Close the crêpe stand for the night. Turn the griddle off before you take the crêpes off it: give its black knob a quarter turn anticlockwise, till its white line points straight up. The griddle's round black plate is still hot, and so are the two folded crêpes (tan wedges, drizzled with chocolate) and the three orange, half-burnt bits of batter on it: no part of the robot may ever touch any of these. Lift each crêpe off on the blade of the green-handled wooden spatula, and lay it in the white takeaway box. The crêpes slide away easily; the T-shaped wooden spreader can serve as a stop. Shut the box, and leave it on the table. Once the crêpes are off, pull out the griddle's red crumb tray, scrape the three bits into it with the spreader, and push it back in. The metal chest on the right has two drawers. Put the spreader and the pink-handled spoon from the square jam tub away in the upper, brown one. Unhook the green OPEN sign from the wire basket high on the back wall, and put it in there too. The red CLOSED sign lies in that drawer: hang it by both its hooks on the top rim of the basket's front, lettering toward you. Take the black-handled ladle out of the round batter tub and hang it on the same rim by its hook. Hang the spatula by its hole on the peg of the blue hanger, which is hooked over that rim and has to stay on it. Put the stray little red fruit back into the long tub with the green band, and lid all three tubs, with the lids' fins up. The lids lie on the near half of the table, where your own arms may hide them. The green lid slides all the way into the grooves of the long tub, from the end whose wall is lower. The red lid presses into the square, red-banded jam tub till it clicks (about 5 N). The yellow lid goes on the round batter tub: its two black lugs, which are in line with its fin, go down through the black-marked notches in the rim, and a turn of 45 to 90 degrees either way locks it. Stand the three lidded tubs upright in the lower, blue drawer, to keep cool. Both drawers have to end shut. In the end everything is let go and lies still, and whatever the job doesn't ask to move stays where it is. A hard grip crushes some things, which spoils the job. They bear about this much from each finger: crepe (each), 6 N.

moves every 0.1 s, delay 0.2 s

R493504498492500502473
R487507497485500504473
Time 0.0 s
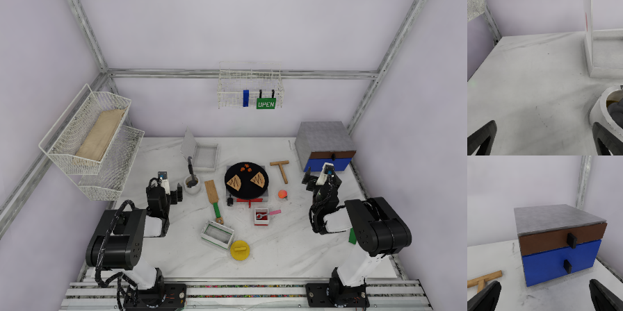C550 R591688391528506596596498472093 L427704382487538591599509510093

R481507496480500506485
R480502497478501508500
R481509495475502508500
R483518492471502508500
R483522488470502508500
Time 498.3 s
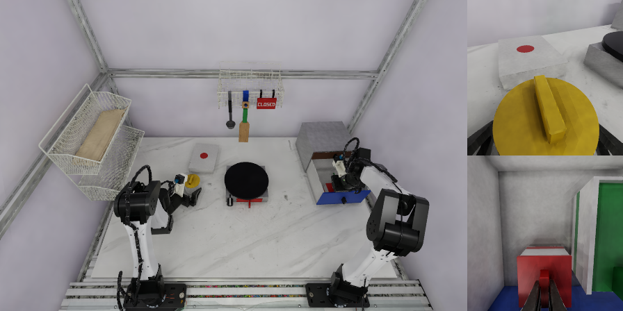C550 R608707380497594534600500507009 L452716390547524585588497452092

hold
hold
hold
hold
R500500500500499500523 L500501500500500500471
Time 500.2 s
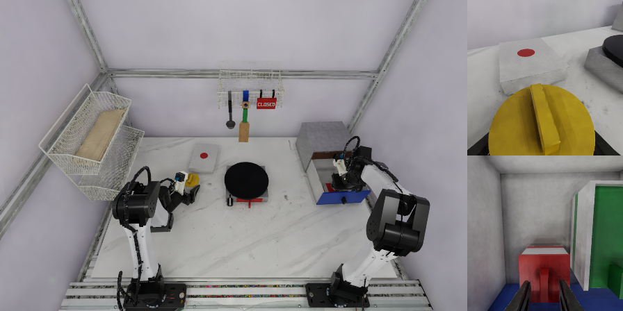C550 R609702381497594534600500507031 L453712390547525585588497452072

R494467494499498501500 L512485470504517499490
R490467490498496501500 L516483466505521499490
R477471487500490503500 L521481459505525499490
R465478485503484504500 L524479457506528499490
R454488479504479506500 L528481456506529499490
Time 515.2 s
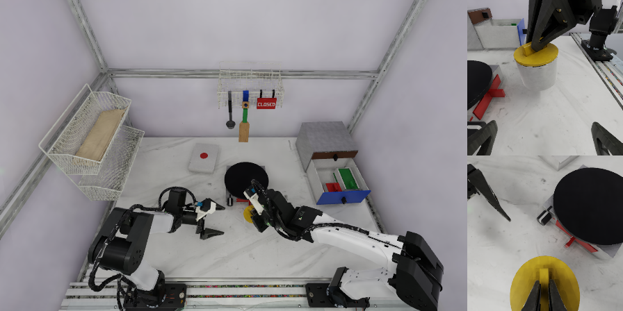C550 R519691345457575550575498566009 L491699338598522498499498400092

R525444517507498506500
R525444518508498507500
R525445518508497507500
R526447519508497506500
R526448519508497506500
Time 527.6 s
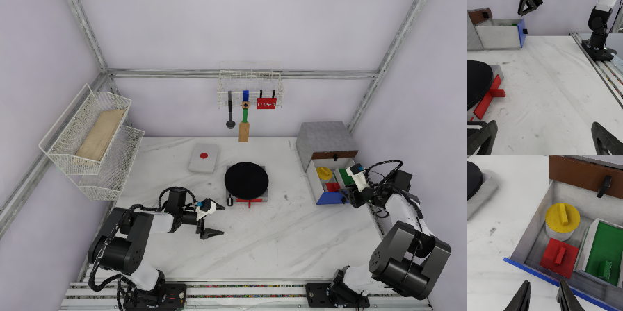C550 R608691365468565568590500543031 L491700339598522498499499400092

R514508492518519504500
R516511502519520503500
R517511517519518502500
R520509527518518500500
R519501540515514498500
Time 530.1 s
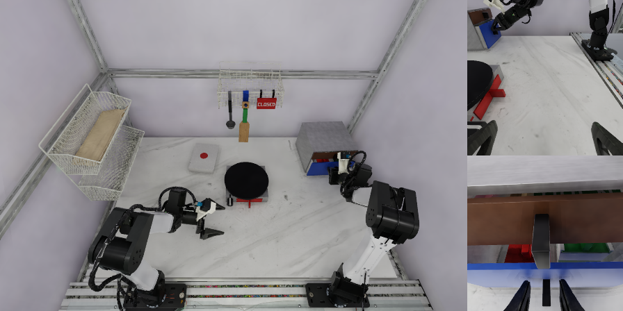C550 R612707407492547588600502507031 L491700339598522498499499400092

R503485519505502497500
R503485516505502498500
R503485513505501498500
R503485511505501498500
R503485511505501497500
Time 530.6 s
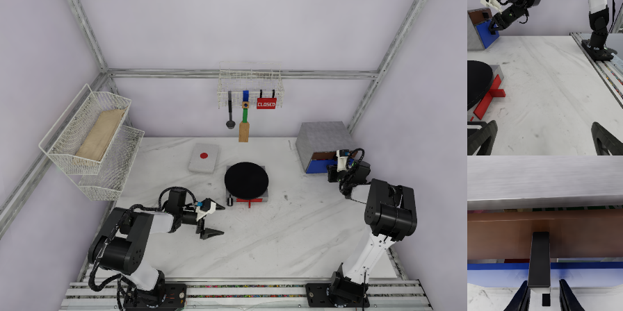C550 R612707410492547588600502507031 L491700339598522498499499400092

R503485511506501497500
R503485511506501497500
R503485510506501497500
R503485508505501498500
R503486507505501498500
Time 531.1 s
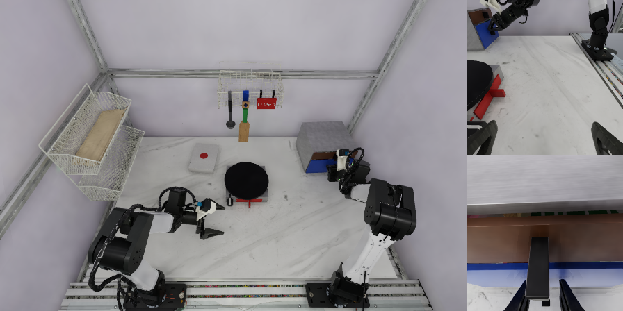C550 R612707411493547588600502507031 L491700339598522498499499400092

R501488505505500498500
R501490504504500499500
R501490504504500499500
R501490504504500499500
R501490504504500499500
R501490504504500499500
R501490504504500499500
R501490504504500499500
R501490504504500499500
R501490504504500499500
R501490504504500499500
R501487495504500499500
R502485486504500499500
R502482474504500499500
R501480463503500499500
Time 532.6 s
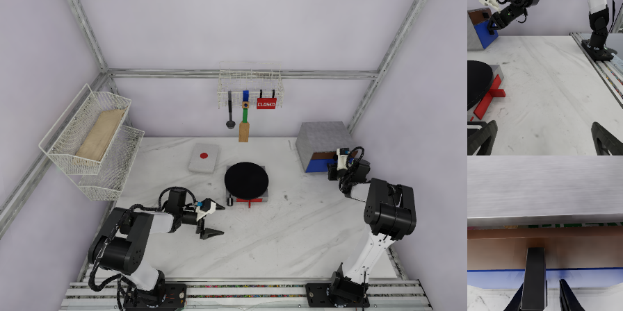C550 R613706412494546589600501506032 L491700339598522498499499400092

R501478456
R501479455
R498478453498497501500
R496481450496496501500
R494488453494496502518
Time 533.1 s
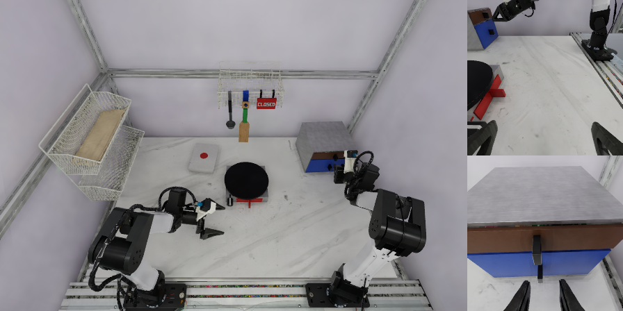C550 R615693401498538592600498503032 L491700339598522498499499400092

R492495457493496503518
R490510468491496504510
R489520475490496505500
R490525481490496505500
R491524482491497504500
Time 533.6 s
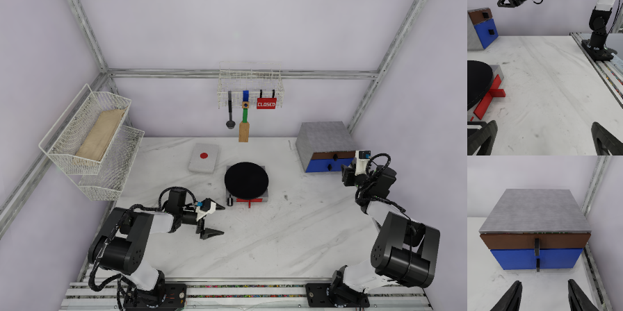C550 R616683392498536593600496504049 L491700339598522498499499400092

R492521483493497504500
R492520484493498503500
R493515487494498503500
R495506492497498502500
R498501497
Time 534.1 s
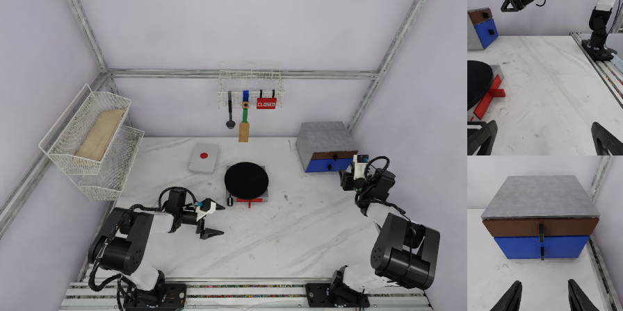C550 R614688388495542590600500506049 L491700339598522498499499400092

hold
hold
hold
hold
hold
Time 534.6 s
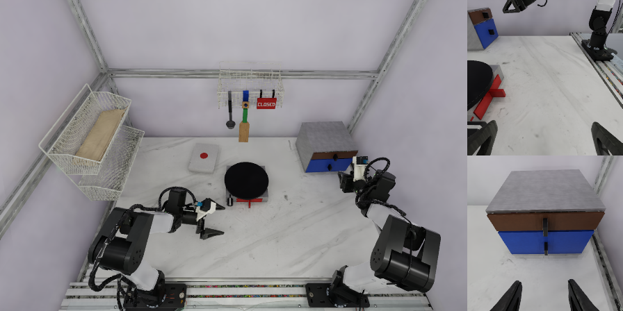C550 R614688387493543590600500507049 L491700339598522498499499400092

hold
hold
hold
hold
hold
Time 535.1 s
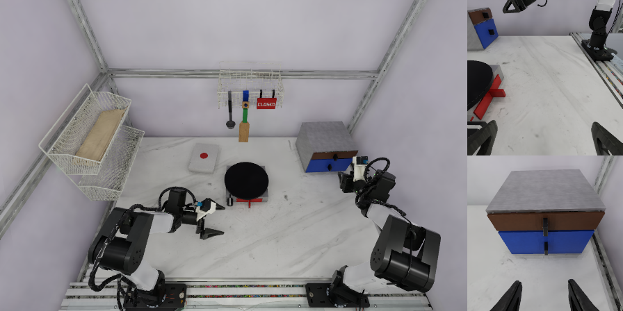C550 R614688387493543590600500507049 L491700339598522498499499400092

hold
hold
hold
hold
hold
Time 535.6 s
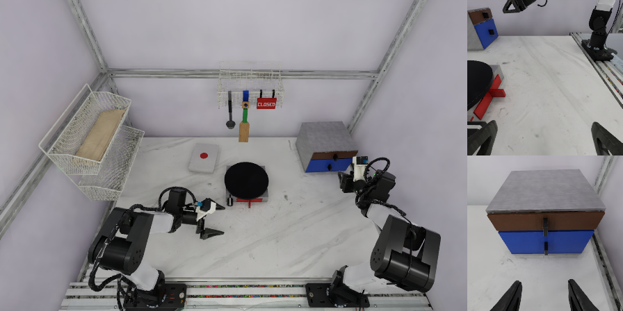C550 R614688387493543590600500507049 L491700339598522498499499400092

done
